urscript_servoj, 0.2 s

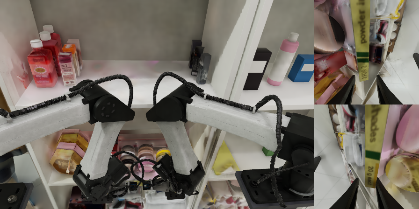R joints 47 188 69 55 24 -50, 262 -134 8, 56 0 -83, 83 1 56, 36. L joints -51 185 68 50 -27 46, 258 116 21, 57 2 -82, -82 2 -57, 46. Camera -230 13 769, 79 -11 -60, -10 -99 5
servoj([0.8146, 3.2874, 1.1967, 0.9572, 0.4232, -0.8665]) # right
rq_move(157) # right
servoj([-0.8836, 3.2244, 1.1876, 0.8670, -0.4662, 0.7996]) # left
rq_move(132) # left

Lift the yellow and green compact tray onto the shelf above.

servoj([0.8128, 3.2823, 1.2114, 0.9377, 0.4227, -0.8683]) # right
rq_move(156) # right
servoj([-0.8607, 3.2455, 1.2115, 0.8913, -0.4340, 0.8430]) # left
rq_move(155) # left
